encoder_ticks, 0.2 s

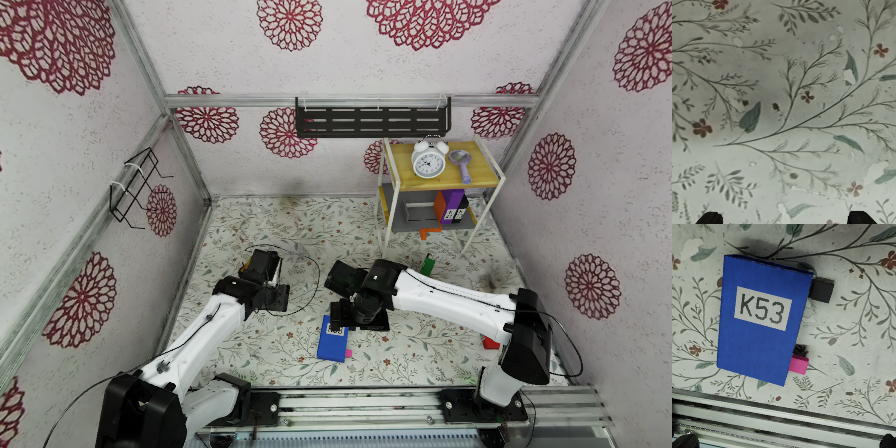R joints 62 100 86 -67 -5 60, 157 15 147, 2 17 -99, 4 -98 -17, 92. L joints -19 66 45 -45 -4 -11, 252 233 118, 42 -6 -91, -13 -99 0, 59. Camera -122 64 880, 64 -1 -77, -2 -100 0
2751,3180,3021,1283,1990,2727,92,1833,2802,2557,1536,1999,1923,59

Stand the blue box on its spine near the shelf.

2739,3361,3164,1201,1914,2805,92,1993,2778,2528,1634,2093,2127,54
